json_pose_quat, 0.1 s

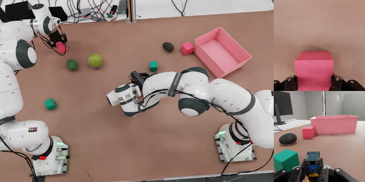R 410 -117 58, 52 -83 -20, -85 -52 -3, 29. L 734 544 37, 0 0 -100, 39 -92 0, 57. Camera -216 18 1115, 45 -1 -89, -7 -100 -2
{"right": {"position": [0.410, -0.117, 0.058], "rotation": [0.298, 0.670, -0.387, 0.558], "gripper": 0.029}, "left": {"position": [0.734, 0.544, 0.037], "rotation": [0.001, -0.980, -0.200, -0.002], "gripper": 0.057}}

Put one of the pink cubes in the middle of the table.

{"right": {"position": [0.413, -0.115, 0.059], "rotation": [0.314, 0.672, -0.379, 0.554], "gripper": 0.000}, "left": {"position": [0.731, 0.546, 0.034], "rotation": [0.004, -0.980, -0.201, 0.002], "gripper": 0.017}}
